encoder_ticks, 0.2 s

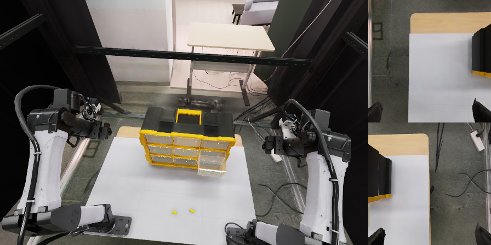R joints -14 77 98 -83 -6 -11, 276 -357 309, 48 0 -88, -1 -100 -1, 92. L joints 12 77 99 -84 6 11, 277 354 314, 49 1 -87, 0 -100 -1, 92. Camera -86 -14 859, 63 4 -77, 9 -100 2
1888,2924,3164,1098,1975,1921,92,2186,2922,3173,1097,2113,2174,92

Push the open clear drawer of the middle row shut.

1890,2909,3153,1102,1970,1902,77,2179,2924,3182,1095,2124,2186,76
